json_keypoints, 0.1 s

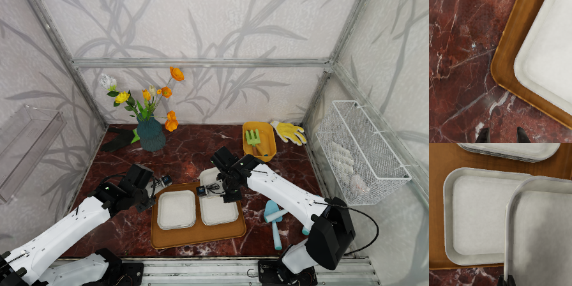R 235 -84 150, 17 22 -96, 95 21 21, 3. L 244 195 141, 51 -6 -86, -76 -50 -42, 22. Camera -123 -43 864, 65 -1 -76, -1 -100 0
{"right": {"points": [215.0, -110.0, 265.1, 224.3, -86.6, 147.3, 246.2, -81.8, 152.2]}, "left": {"points": [182.7, 202.4, 243.7, 228.2, 184.4, 132.2, 260.1, 205.4, 149.7]}}

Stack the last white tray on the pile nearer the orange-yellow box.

{"right": {"points": [180.5, -107.2, 265.8, 186.7, -90.7, 146.7, 206.1, -86.9, 149.9]}, "left": {"points": [188.5, 200.6, 248.3, 236.4, 180.6, 138.1, 267.7, 203.1, 155.8]}}
